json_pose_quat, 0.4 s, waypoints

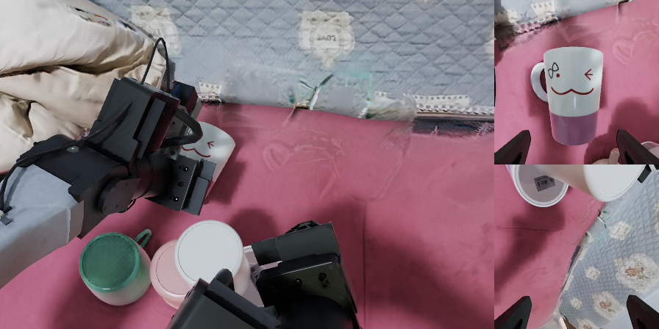R 198 -84 280, 63 -13 -76, 73 42 54, 92. L 350 94 115, 40 -21 -89, -31 -95 9, 84. Camera 108 -23 744, 38 4 -92, 9 -100 0
{"right": {"position": [0.198, -0.084, 0.280], "rotation": [0.319, 0.523, 0.780, 0.129], "gripper": 0.092}, "left": {"position": [0.350, 0.094, 0.115], "rotation": [0.079, 0.962, -0.141, 0.219], "gripper": 0.084}}

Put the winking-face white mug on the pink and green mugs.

{"left": {"position": [0.354, 0.088, 0.060], "rotation": [0.078, 0.963, -0.139, 0.215], "gripper": 0.083}}
